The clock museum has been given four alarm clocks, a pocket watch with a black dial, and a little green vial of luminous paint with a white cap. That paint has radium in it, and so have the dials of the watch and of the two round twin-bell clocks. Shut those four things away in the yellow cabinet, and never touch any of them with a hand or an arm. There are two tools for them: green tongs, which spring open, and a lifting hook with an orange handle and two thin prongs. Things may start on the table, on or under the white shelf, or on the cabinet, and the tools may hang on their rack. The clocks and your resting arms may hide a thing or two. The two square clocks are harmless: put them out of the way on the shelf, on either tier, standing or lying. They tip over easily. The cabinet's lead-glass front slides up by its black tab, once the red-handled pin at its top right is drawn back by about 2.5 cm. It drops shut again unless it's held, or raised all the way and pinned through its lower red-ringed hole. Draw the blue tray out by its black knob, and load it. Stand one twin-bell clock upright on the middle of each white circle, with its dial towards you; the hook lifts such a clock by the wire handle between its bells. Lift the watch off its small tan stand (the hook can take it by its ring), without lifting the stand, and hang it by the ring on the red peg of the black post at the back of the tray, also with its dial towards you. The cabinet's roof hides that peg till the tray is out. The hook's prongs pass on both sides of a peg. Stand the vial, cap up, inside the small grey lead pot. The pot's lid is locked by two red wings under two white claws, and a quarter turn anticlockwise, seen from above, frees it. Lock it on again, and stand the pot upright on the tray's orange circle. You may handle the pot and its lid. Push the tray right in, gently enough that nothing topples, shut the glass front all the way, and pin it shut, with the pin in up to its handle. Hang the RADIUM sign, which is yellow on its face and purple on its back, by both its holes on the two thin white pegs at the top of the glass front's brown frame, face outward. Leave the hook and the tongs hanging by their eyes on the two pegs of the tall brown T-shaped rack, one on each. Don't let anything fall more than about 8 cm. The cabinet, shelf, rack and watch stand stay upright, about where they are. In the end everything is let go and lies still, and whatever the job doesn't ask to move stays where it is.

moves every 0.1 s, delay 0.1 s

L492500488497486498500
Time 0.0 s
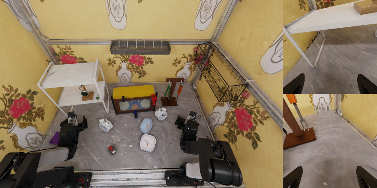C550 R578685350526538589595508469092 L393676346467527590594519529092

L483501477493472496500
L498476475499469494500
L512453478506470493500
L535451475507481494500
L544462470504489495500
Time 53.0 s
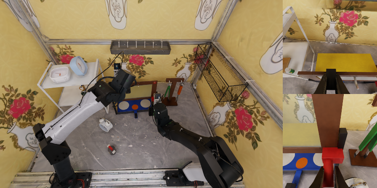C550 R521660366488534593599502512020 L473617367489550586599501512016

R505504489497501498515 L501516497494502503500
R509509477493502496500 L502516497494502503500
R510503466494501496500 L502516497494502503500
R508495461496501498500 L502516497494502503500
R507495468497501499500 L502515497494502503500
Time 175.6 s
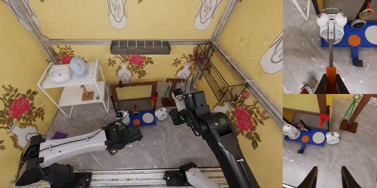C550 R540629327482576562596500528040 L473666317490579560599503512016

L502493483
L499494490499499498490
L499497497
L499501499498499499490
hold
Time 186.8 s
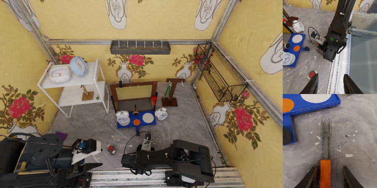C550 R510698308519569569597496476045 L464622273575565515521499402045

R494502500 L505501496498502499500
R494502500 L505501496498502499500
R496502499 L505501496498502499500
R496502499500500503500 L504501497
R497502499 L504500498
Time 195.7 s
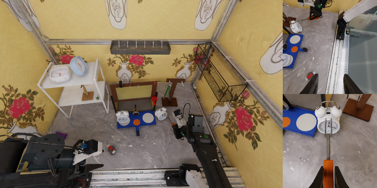C550 R550672328474575561592501538016 L465622272575564513519498402045

hold
R499497510502501500490
R498494521503501499490
R495496526
R494497527502500499490
R495503521500500499490
R496504516499500499490
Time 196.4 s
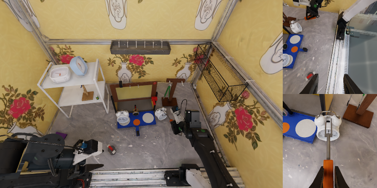C550 R548671335474574561592500539016 L465622272575564513519498402045

R498502511
R499501506
R501503500499500500490
R500506497498500501490
R500506497
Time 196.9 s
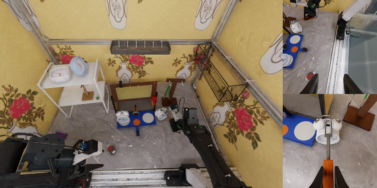C550 R547672338474575561592500540016 L465622272575564513519498402045

R499506497
R499506497
R499506497
R500505497
R499506497
R499506497
R499506497
R499505497
R499506497
R499506497
R499505497
R499506497
R500506492497499501490
R500507488496499501490
R500507488496499501490
R501508488496499501490
R501508494496499501490
R501508498497500500490
R501508498
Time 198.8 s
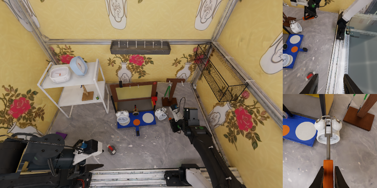C550 R547671337473574561592500540016 L465622272575564513519498402045

R501507498
R501506498
R501506498
R501506498
R501506498
R501505498
R501504498
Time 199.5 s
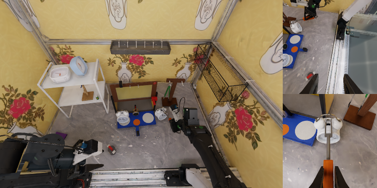C550 R547672337473575560592501540016 L465622272575564513519498402045

R501504498
R500503498
R500503498
R500503498
R500503498
R500503498
R500503498
R500503498
R500503498
R500503498
R499501504500500500490
R498498510501501500490
R496498512
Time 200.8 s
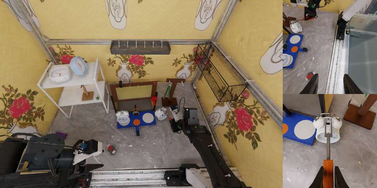C550 R547673337473576559592501540016 L465622272575564513519498402045

R495494515
R495491516504501500490
R495490515504501500490
R497489513504501499490
R498490510503501499490
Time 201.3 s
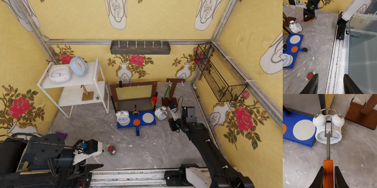C550 R546675339473577558591502541016 L465622272575564513519498402045

R499491507503501500490
R499493505
R499493504
R499493504
R499493504
R499493504
R499493504
R499493504
R499493504
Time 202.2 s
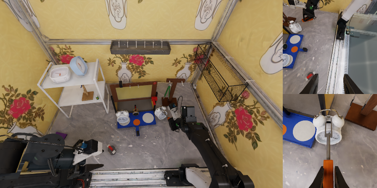C550 R546674340473577558591502540016 L465622272575564513519498402045

R499495503
R500496502
R500497502
R500497502
R500498502
R500498501
R500497501
R500498501
R500498501
R500498501
R500498501
R500498501
R500494496499500500490
R501491490498500500490
R501488488497499500490
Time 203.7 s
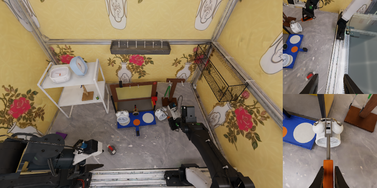C550 R546673340473575560592501540016 L465622272575564513519498402045

R501488487497498500490
R501487489498498501490
R500482493501498501490
R500475494503497502490
R500468497506497502490
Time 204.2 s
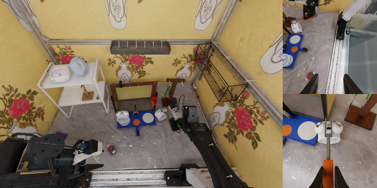C550 R546669336473577558592502540016 L465622272575564513519498402045

R501467494505496502490
R502470488504496502490
R503475479500497502490
R504478472497498502490
R503469468496503501490
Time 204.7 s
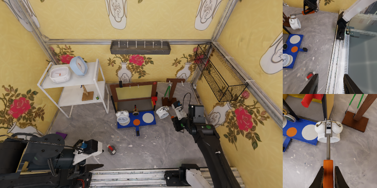C550 R548659333473575561592501540016 L465622272575564513519498402045

R502459466496507500490
R502448467498511499490
R502444468499514499490
R499443473503517501490
R497444478506519502490
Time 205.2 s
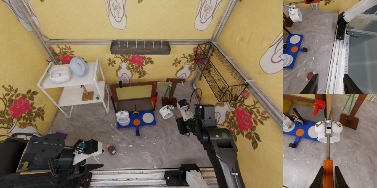C550 R548639322479574564595499532016 L465622272575564513519498402045

R477474488508513505490
R461502498509508508490
R459530505506508509490
R464540514505513509490
R467541527505519506490
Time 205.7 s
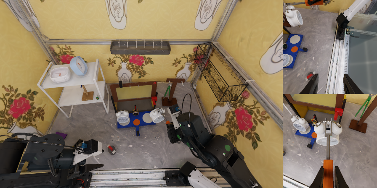C550 R531637312473570566593502536016 L465622272575564513519498402045

R465539536505523503490
R462526546506523502490
R461514551507522503490
R476508547507517503490
R489505541507512503490
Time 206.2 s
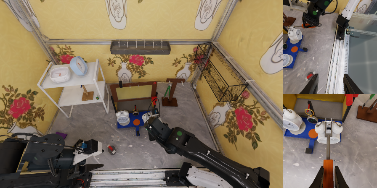C550 R516658321488576563598499521016 L465622272575564513519498402045

R497498535508509503490
R502498532508507502490
R503500525506505500490
R504502520505504498490
R505503515504503497490
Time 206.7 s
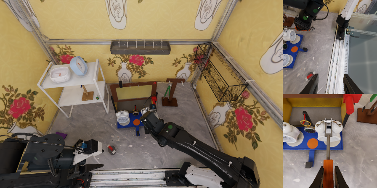C550 R514660330490574566599502513016 L465622272575564513519498402045

R505502511503502497490
R507500508503502497490
R508499506502503496490
R508499506503503496490
R508499506503503496490
R508499506503503496490
R508499506503503496490
R508499506503503496490
R507499506503503496490
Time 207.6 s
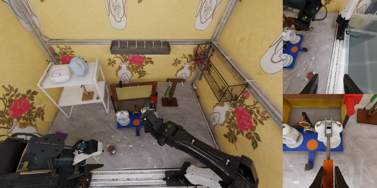C550 R514661331490574567599502513016 L465622272575564513519498402045

R507500505502502497490
R505500504502502498490
R504499504
R503500503
R503500503
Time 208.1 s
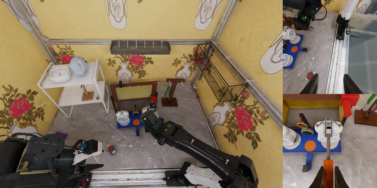C550 R515661332493573567599500511016 L465622272575564513519498402045

R503500503
R503500503
R503500503
R503500503
R502500502
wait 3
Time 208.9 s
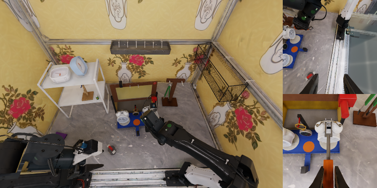C550 R516661333494573568599498510016 L465622272575564513519498402045

R499500493498499501490
R499501486496498502490
R501499486497498501490
R504497487499499500490
R502498489
R501500491
R500504493497500500490
R499507494495499499490
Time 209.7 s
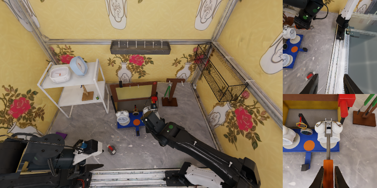C550 R516660331493573568599499511016 L465622272575564513519498402045

R499507494496499499490
R499507494496499499490
R498505494496499500490
R499505494496499500490
R499505494496499500490
R498505494496499500490
R498505494496499500490
R498505494496499500490
R498504494496499500490
R498504493497499500490
R498503494497499500490
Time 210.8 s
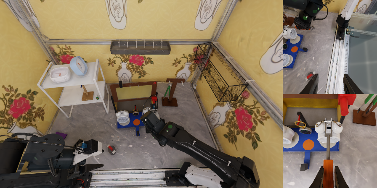C550 R516661331494574567599498511016 L465622272575564513519498402045

R498502495497499501490
R498502495
R498502495
R498502495
R498502495
R498502496
R498500497
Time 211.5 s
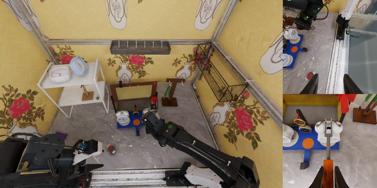C550 R516662330494575566599498511016 L465622272575564513519498402045

R498499498
R498499499
R498498500
R498498500
R498498500
R498498500
R498498500
R498498500
R498498500
R492495504502499502490
R486491508504499504490
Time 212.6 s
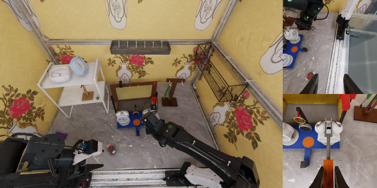C550 R516662330494576565599498512016 L465622272575564513519498402045

R486492509503499503490
R487492510503499504490
R490491509504500504490
R492492507504500504490
R498496504502501502490
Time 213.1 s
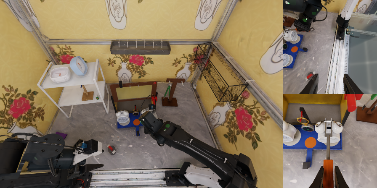C550 R514663330493576565599499513016 L465622272575564513519498402045

R502501502501501500490
R503501502
R502501502
R502501502
R502501502
R502501502
R502501502
R502501502
R502501502
R502501502
R502501502
R501501501
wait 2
R501500502
R504491503502500501490
R506483504503500503490
R506483504503500503490
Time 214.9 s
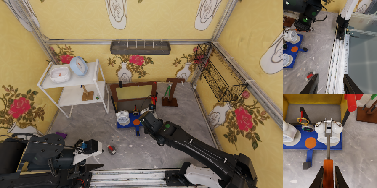C550 R514663331493575565599499513016 L465622272575564513519498402045

R504484503502500503490
R501494500500499500490
R499503499498499498490
R499503499
R499502500
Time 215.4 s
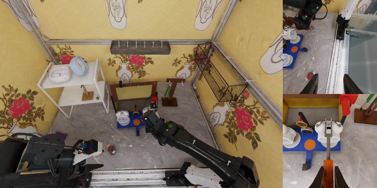C550 R515661331492574566599500511016 L465622272575564513519498402045

R500501500
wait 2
R497501501500498501490
R495503503501498502490
R495507503
R496511502501499501490
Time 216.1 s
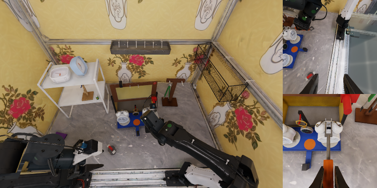C550 R515662331492575566599500512016 L465622272575564513519498402045

R498515499499498499490
R499517497497497498490
R497510501497498499490
R495503505
R495503507
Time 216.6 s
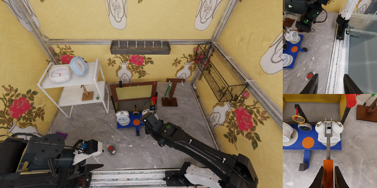C550 R515666331493575565599499513016 L465622272575564513519498402045

R496503508
R500509503497498500490
R503517498495498498490
R506515490495499497490
R510514483496500496490
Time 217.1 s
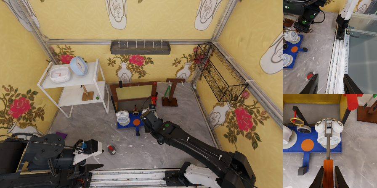C550 R515667334493576565599499512016 L465622272575564513519498402045

R509511482496500497490
R508508482497500497490
R507507487497500497490
R508509489496500497490
R507508494497500497490
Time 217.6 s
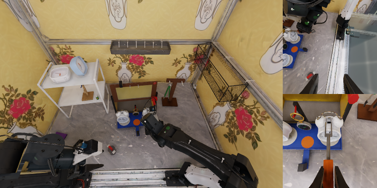C550 R515668331492575565599499513016 L465622272575564513519498402045

R504505497498500498490
R504504497
R503504497
R503504497
R503504497
R503504497
R503504497
R503504497
R503504497
R503504497
R503504497
R503504497
R502503498
R502503498
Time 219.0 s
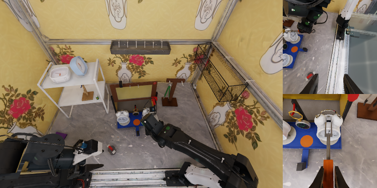C550 R516668330493576565599498513016 L465622272575564513519498402045

R501502499
R501502499
R500502499
hold
hold
R500502499
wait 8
R505503492499501499490
R511506484498502497490
R516506478498503496490
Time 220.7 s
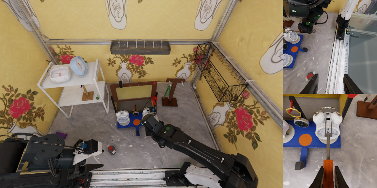C550 R517670329494577563599497513016 L465622272575564513519498402045

R517503477499505496490
R514497476501504498490
R511495475502503499490
R507494477503501500490
R505494482503501500490
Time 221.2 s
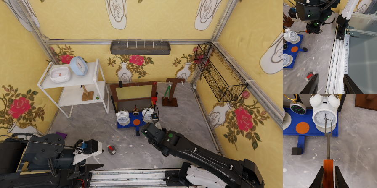C550 R519671319495578562599495514016 L465622272575564513519498402045

R505496491502502499490
R506497497502503499490
R503495503503503500490
R499492506504503501490
R499492506503502501490
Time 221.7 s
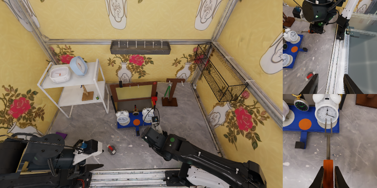C550 R519670316494578562599496514016 L465622272575564513519498402045

R499492506503502501490
R498492506503502501490
R498492505503502501490
R498492505503502501490
R498491505504502502490
R498491506504502502490
R498491506504502502490
R499491506504502502490
R498491506504502502490
R498491506503502502490
R498491505504502502490
R498491505504502502490
R508492514507513504490
R518493524510525506490
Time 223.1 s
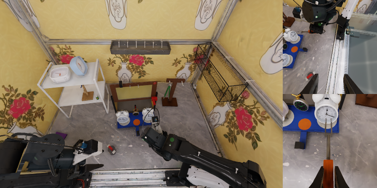C550 R519670316495578562599496513016 L465622272575564513519498402045

R536503525509535502490
R552514522507541498490
R560520519505544496490
R562520517505544496490
R557514522507545498490
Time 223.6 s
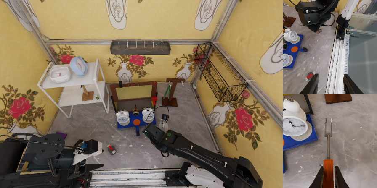C550 R533676323521575562596496472016 L465622272575564513519498402045

R552509525510544500490
R552509525510544500490
R551508524510543499490
R553508521508543497490
R554510517505542495490
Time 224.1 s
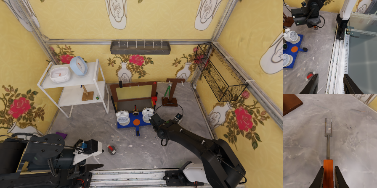C550 R554685330553574542566496425016 L465622272575564513519498402045

R550512514503536493490
R546514511500530492490
R530517506502519493490
R518520504503511495490
R510514500503504495490
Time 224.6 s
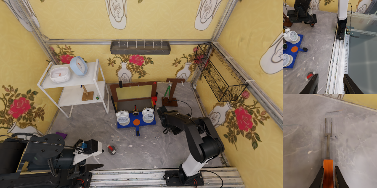C550 R570694336567572518530496405016 L465622272575564513519498402045

R508511496500502494490
R508505494499501494490
R508500494498501493490
R506496495498501495530
R503494497498500497530
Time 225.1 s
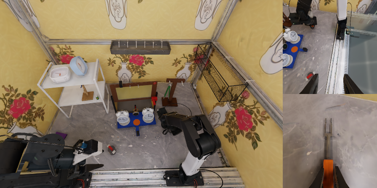C550 R570698336567572519528500404018 L465622272575564513519498402045

R503495497498500497524
R503495496498500497500
R503495496498500497500
R503495496498500497500
R503495496498500497500
R503495496498500497500
R503495496498500497500
R502496497
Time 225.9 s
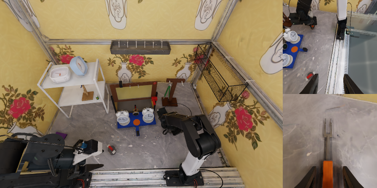C550 R570698336568571519528499404045 L465622272575564513519498402045

R501497498
R501498499
R500498499
R500498499
R500498499
R500499498
R500499498
hold
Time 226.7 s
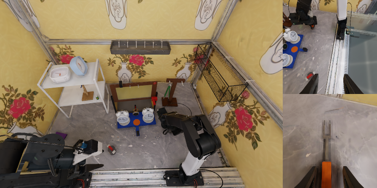C550 R571697336569570518528498404045 L465622272575564513519498402045

hold
hold
R493488490496500499500
R486478482492499499500
R475468487486485499500
R471466493480472499500
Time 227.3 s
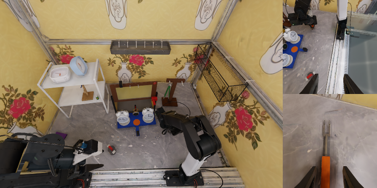C550 R567693335569570519530496405045 L465622272575564513519498402045

R481476494475465499500
R491488494471461499500
R497495493469459499500
R498498493468457498500
R497496493468456499500
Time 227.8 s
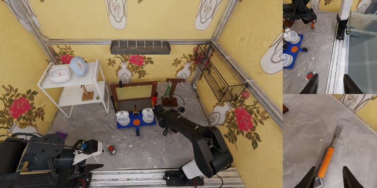C550 R561681335560574529565475428045 L465622272575564513519498402045

R495494494468455499500
R495493493468454499500
R494492494468454500500
R492491496470454501500
R492491497470454501500
